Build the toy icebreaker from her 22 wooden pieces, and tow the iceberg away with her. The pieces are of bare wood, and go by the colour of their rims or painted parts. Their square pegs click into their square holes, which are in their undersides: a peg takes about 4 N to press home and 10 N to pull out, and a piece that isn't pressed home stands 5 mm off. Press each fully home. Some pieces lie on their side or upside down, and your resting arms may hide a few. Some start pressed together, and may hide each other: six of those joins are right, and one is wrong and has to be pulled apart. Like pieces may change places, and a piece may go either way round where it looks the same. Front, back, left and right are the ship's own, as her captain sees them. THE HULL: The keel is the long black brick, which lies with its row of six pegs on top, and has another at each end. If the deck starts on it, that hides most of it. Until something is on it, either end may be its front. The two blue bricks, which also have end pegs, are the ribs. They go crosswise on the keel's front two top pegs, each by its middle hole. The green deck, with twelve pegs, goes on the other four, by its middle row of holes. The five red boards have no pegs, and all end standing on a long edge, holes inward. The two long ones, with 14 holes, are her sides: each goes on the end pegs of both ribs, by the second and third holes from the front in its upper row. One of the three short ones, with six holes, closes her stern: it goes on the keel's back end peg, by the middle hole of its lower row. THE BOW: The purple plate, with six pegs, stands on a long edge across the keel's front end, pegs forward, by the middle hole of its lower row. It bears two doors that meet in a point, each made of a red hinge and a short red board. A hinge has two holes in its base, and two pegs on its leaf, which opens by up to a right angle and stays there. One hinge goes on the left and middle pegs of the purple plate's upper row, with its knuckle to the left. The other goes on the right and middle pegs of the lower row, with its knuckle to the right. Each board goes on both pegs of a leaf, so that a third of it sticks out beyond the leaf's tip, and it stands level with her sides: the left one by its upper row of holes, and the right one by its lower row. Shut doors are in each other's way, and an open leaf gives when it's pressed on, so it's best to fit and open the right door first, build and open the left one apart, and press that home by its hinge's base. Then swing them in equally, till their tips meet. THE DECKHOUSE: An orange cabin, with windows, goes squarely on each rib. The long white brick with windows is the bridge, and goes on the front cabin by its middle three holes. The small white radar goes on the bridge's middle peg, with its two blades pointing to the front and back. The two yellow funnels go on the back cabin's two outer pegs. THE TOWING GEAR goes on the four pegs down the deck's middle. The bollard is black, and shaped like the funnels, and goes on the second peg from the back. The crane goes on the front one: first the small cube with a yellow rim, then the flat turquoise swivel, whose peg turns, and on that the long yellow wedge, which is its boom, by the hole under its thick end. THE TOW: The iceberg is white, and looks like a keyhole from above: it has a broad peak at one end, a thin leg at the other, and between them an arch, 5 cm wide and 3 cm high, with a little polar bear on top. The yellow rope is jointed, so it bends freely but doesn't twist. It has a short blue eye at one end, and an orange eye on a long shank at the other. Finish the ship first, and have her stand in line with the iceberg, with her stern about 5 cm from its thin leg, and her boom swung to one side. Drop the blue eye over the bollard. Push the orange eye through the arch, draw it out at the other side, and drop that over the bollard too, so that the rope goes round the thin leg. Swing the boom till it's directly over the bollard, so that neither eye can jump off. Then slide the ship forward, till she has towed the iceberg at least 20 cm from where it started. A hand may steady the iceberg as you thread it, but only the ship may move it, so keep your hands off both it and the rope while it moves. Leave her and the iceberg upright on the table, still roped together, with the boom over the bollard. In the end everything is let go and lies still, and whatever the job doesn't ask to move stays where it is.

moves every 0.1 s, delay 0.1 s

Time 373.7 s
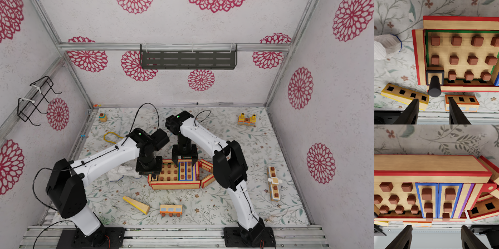C551 R495696350501596474600499503064 L460695340501600501600499503039

hold
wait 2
R502507499 L500506501
R502512498 L500511501
R502517497 L501515502
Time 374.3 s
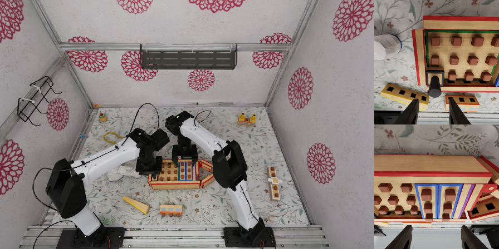C551 R496697349503596472600498503064 L460696340501600500600499503039

R500514500502501501500 L502514502
R497511502503501502500 L503512503
R496508503504501503500 L502511503
R496507502504500503500 L502511503
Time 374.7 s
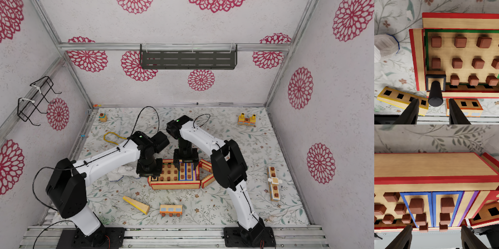C551 R497702348504595470600496502064 L460699340501600501600499503039

R496506501504500503500 L502511502
R495505501504500503500 L502512502
R495501502504500504500 L501510502
R496499503504500504500 L501508502
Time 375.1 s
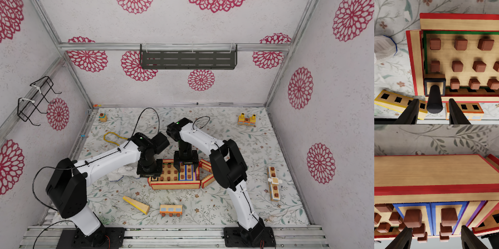C551 R497705347505595470600496502064 L460700340501600501600498503039

R496499503504500504500 L501507501
R495499503504500503500 L501507501
R496499503504500503500 L500507500
R496499503504500503500 L500506500
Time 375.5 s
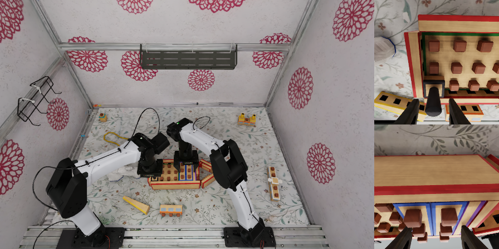C551 R497705347504595471600496502064 L460701341502600502600498503039

R496499503503500503500 L500504500
R496498503503500502500
R496498503502499502500
R497498502
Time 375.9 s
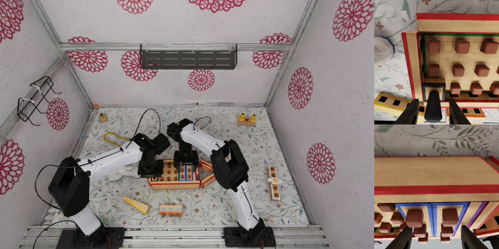C551 R497705348503596472600498502064 L460702340501600501600499503039

R499498501
R501498499
R501498499
R501498499
R501498499
R501498499
R501498499
R501498499
R501498499
R501498499
R501498499500500500460 L500500500500500500461
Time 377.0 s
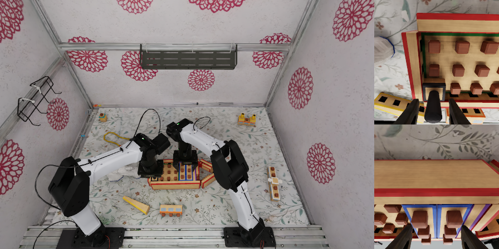C551 R496705348502596474600499502064 L460702340501600501600499503039

R501498499500500500460 L500500500500500500461
R501499499500500500460 L500500500500500500483
R501499499499500500460 L500499500500500500484
R500499498499500500460 L500500500500500500484
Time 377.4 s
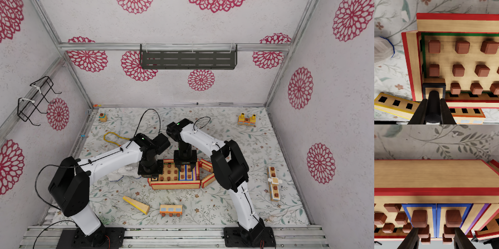C551 R496705348502597474600499502044 L460702341501600501600499503017

R500499498499500500460
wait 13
R502507501500500498490 L501495501501500499490
R502516503500500497490 L502490502502500498490
R502522505500500496490 L504485504503500497490
R502529506500500495490 L505480506504500496490
R503534507500500494490 L507475507506500495490
R503539508500500494490 L508470509507500494490
R503539509500500493490 L508471509507500493490
R504539509500500493490 L508472510507500493490
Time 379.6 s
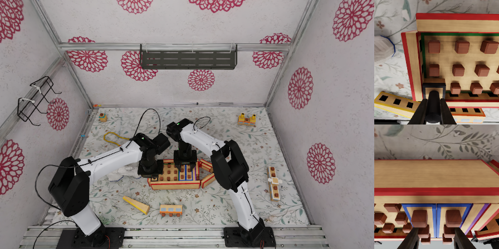C551 R496705348501596474600500503044 L460702340500600500600500503017

R504531507500500494490 L506473506505500496490
R503524505500500495490 L503473503502500498490
R503519504500501496490 L501474501501500499490
R504520505501501495490 L502477502
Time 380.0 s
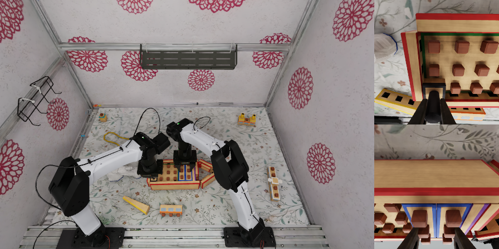C551 R495704348500596473600501503044 L460701340499600498600501504017

R505517505502501495490 L503479503503501497490
R505514505502501495490 L503480504503501497490
R505511505502501495490 L503480504503501497490
R505509504502501496490 L504480504504500497490
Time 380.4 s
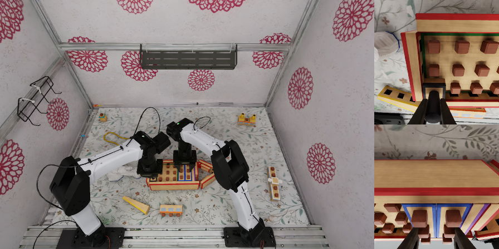C551 R495704347499596472600502503044 L459700339498600497600502504017

R505507504502501496490 L504482505504500496490
R505505504502501496490 L504484505504500496490
R506506504502501495490 L505487505504500496490
R507507505503501495490 L506489506504500496490
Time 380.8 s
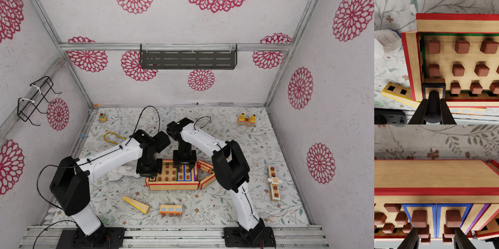C551 R494703347497596471600504503044 L459698339497600496600504504017

R507508506503501494490 L506491507505500495490
R508509507504501494490 L506493506504500496490
R508511507503501493490 L506496506503500496490
R508513506503501493490 L506498506503500497490
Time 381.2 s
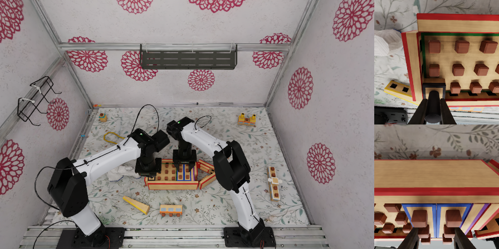C551 R494701346496596471600505502044 L458696339497600497600503504017

R508513506503501493490 L506498506503500497490
R508513506503501493490 L505498506503500497490
R508513506503501493490 L505498505503500497490
R508512505502501493490 L505498505502500497490
R508512505502500494490 L505498504502500497490
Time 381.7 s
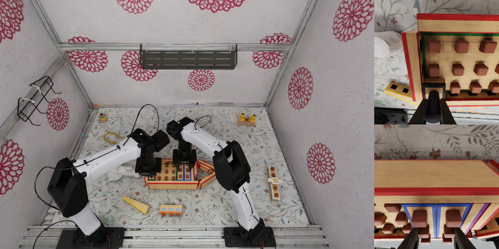C551 R494701347496596472600505502044 L458696339497600498600503503017

R508512504502500494490 L504498503501500497490
R507511504501500494490 L504498502
R507511504501500494490 L504499502
R507511503501500494490 L504499502
R507511503501500494490 L504499502
R507511503501500494490 L504499501
R507511503501500494490 L504499501
R507511503501500494490 L503499501
R507511503501500495490 L503499501
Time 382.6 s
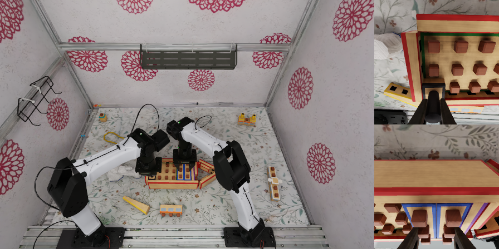C551 R494701347497596473600504502045 L459696340498600499600502503017

R506511503501500495490 L502499501
R506511502501500495490 L502499500
R505511502500500495490
R505511501500500496490
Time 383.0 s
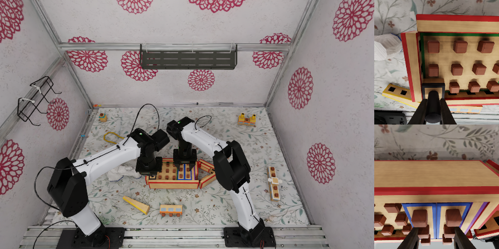C551 R495701348497596473600503502044 L459696340499600499600501503017

R505511501500500496490
R505511501500500496490
R505511501500500496490
R505511501500500496490
R505511501500500496490
R505511501500500496490
R505522504500500494490 L503508501502500499490
R506533507500499492490 L505518503503500498490
R507543509500499491490 L507511505504500496490
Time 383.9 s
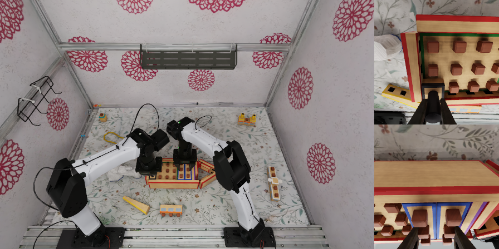C551 R495702348498597474600502502044 L460697340501600501600499503017

R506550510500499490490 L507500506505500496490
R506552510500499490490 L508488507505500496490
R506557512500499489490 L510481509507500495490
R506557512500499489490 L510481509507500495490
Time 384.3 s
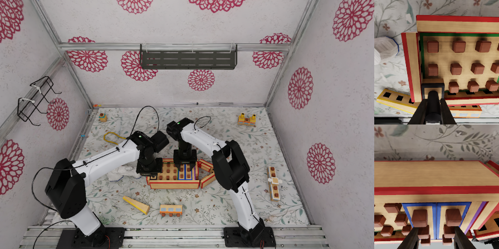C551 R495703348500597474600501502044 L460698341502600502600498503017

R507557511500499489490 L509481509507500495490
R505544509501499492490 L504485505503500498490
R505535507501500493490 L501488501500500501490
R504528505501500494490 L498490497498500503490
R504528505501500495490 L498490497497501503490
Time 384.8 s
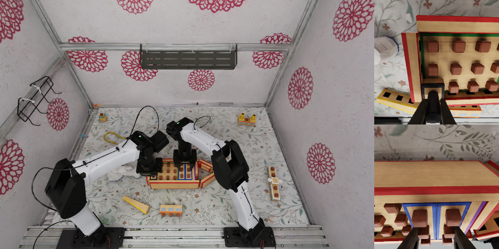C551 R495703348500597474600501503044 L460698341502600502600498503017

R503524504500500495490 L498491497498500503490
R503521503500500495490 L498492497498500503490
R503518502499500496490 L498493497498501503490
R503516501499500496490 L497493497498500503490
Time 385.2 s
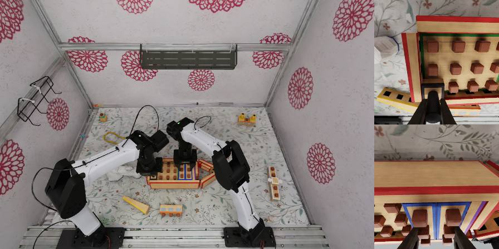C551 R495703348500597474600501503044 L460697341502600502600498503017

R503513501499500497490 L498493497498500503490
R503512500499501497490 L498496498498500503490
R503511500499501496490 L498499498498500503490
R503511500499501496490 L498502499498500503490
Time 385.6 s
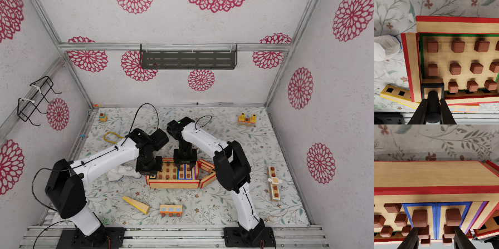C551 R495701348497597474600503502044 L460695340501600501600499503017

R504512501499500495490 L499504500
R505513501499500495490 L499505500
R505513501499501495490 L499506500
R505514501499501495490 L500506500
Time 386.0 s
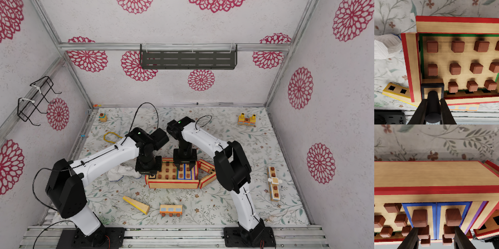C551 R495701348497597474600504502044 L460694340500600500600500503017

R505513501499501495490 L499506500
R505513501499500495490 L499506500
R504513501499500495490 L499505500
R504513501499500495490 L499505499
R504513501499500495490 L499504499
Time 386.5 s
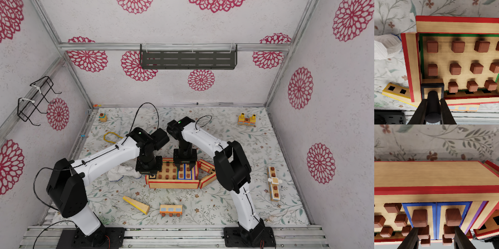C551 R496702348500597475600501502044 L461694341502600501600498503017

R499504499 L492509494498500504490
R494498498499501504490 L478519482492500510490
R494498498499501504490 L475521479490500512490
R494498498498501504490 L478516482492500510490
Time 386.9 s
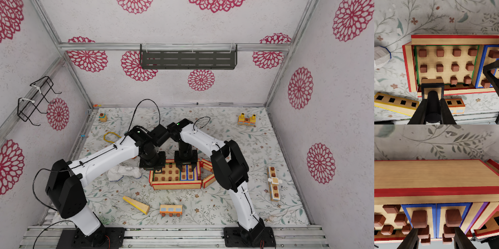C551 R498705348505597475600496503045 L465692344509599507600491503017

R494498498498501504490 L484509487494500508490
R494498498499501504490 L488506492496500506490
R494498498498501504490 L492503496498500504490
R494498498498501504490 L495503498499501503490
